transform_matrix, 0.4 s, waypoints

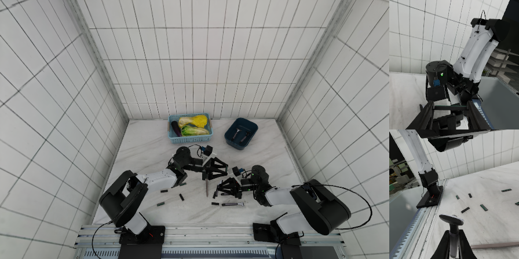R 170 -53 137, -6 99 -9, 96 3 -28, 11. L 196 -62 267, -21 -98 5, -95 22 20, 38. Camera -118 61 892, 65 0 -76, 0 -100 -1
right matrix: 0.277 0.959 -0.057 0.170 0.104 0.029 0.994 -0.053 0.955 -0.281 -0.092 0.137; gripper: 0.011
left matrix: 0.208 -0.954 -0.214 0.196 0.007 0.221 -0.975 -0.062 0.978 0.201 0.053 0.267; gripper: 0.038

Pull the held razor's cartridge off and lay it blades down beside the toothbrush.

right matrix: 0.633 0.771 0.071 0.205 0.117 -0.186 0.975 -0.067 0.766 -0.609 -0.208 0.118; gripper: 0.000
left matrix: 0.333 -0.925 -0.183 0.208 -0.042 0.179 -0.983 -0.071 0.942 0.335 0.021 0.261; gripper: 0.000
